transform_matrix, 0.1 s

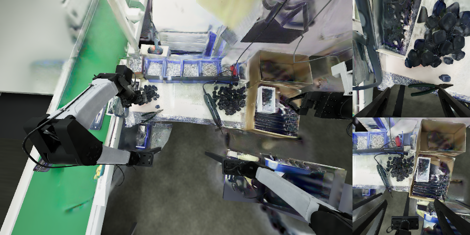R 280 -352 321, 49 1 -87, 1 -100 0, 95. L 329 325 79, 4 2 -100, 31 -95 -1, 94. Camera 122 55 642, 23 5 -97, 8 -100 -3
right matrix: 0.874 0.013 0.486 0.280 0.012 -1.000 0.006 -0.352 0.486 0.001 -0.874 0.321; gripper: 0.095
left matrix: 0.951 0.306 0.040 0.329 0.305 -0.952 0.020 0.325 0.045 -0.007 -0.999 0.079; gripper: 0.094

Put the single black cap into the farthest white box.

right matrix: 0.874 0.014 0.486 0.281 0.012 -1.000 0.006 -0.352 0.486 0.001 -0.874 0.321
left matrix: 0.925 0.369 0.088 0.335 0.368 -0.929 0.034 0.297 0.094 0.001 -0.996 0.085
